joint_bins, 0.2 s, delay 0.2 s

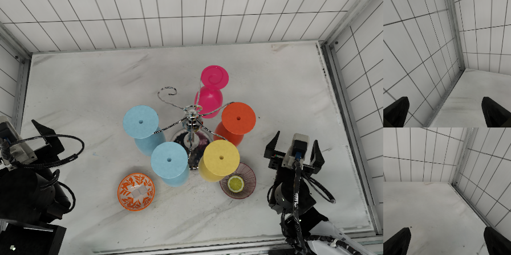R joints 30 70 15 46 56 -6, 319 -281 173, 89 -44 -11, -40 -88 24, 91. L joints -10 55 45 0 -46 8, 329 365 325, 80 59 -13, 54 -80 -27, 92. Camera 162 26 802, 32 -5 -95, -8 -100 2

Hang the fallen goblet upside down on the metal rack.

done
